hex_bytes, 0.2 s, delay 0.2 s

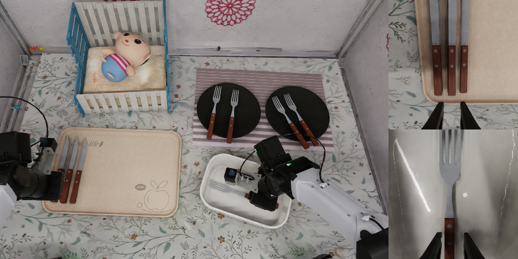R 191 829 218, -18 98 6, 31 0 95, 29. L -343 769 218, 1 98 22, 100 -1 -4, 22. Camera 858, 2 89 45, 100 -3 0

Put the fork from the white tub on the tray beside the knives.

7FD8027F9800800800B0F7FB7FF7FE800800800C63
